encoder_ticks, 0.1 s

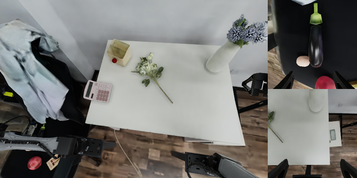R joints -14 77 99 -84 -6 -11, 273 -357 314, 48 0 -88, -2 -100 -1, 93. L joints 93 152 81 0 -1 90, -25 775 -196, -3 32 -95, 4 -95 -32, 72. Camera 52 -2 716, 38 12 -92, 13 -99 -7
1894,2921,3169,1090,1975,1923,93,3102,3779,2966,2050,2040,3074,72

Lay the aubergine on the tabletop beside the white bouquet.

1894,2921,3169,1090,1975,1923,93,3102,3797,2977,2056,2042,3073,73
